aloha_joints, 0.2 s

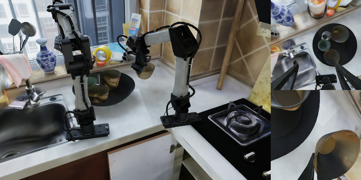R joints 30 92 70 -48 13 -23, 332 -86 321, 39 -2 -92, 70 -64 32, 5. L joints 12 77 98 -83 6 18, 280 271 503, 47 -1 -88, -12 -99 -5, 93. Camera -756 150 898, 83 -16 -53, -19 -98 0
[0.215, 1.348, 1.705, -1.447, 0.112, 0.320, 0.98, 0.516, 1.607, 1.225, -0.842, 0.219, -0.399, 0.06]

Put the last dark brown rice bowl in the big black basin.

[0.215, 1.348, 1.705, -1.447, 0.112, 0.320, 1.00, 0.711, 1.525, 1.305, -0.990, 0.289, -0.316, 0.00]
